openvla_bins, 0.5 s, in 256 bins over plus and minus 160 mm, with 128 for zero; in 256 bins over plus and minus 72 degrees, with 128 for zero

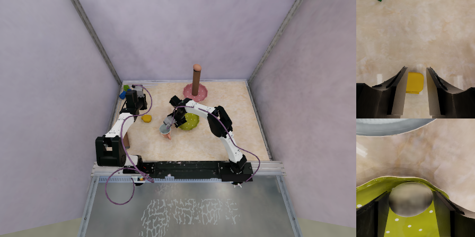R -4 21 1058, -35 53 77, -63 -74 22, 58. L -235 -106 974, 9 -46 88, 100 3 -9, 25. Camera 965, -3 -49 -87

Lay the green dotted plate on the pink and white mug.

145 105 63 132 137 161 153 198 157 160 81 155 137 70
